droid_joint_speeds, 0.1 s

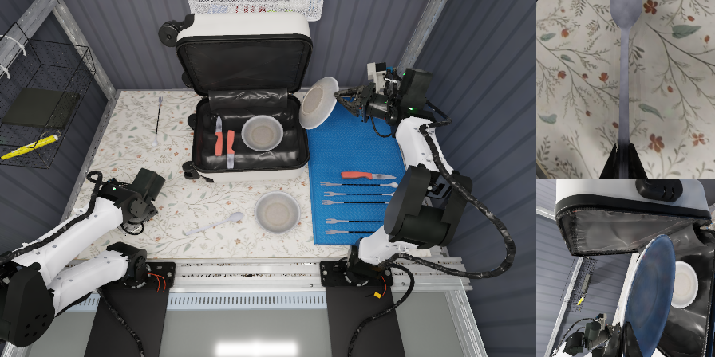R joints -14 87 69 -12 -69 37, 398 -246 296, 53 83 -17, 26 -35 -90, 4. L joints -20 54 26 -54 -30 -61, 157 336 52, 28 43 -86, 70 -70 -12, 9. Camera -179 -47 827, 52 -1 -86, -1 -100 1

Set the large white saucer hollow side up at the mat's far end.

[0.00, 0.28, 0.78, -1.17, 0.26, -0.97, 1.00, 0.00, 0.00, 0.00, 0.00, 0.00, 0.00, 1.00]
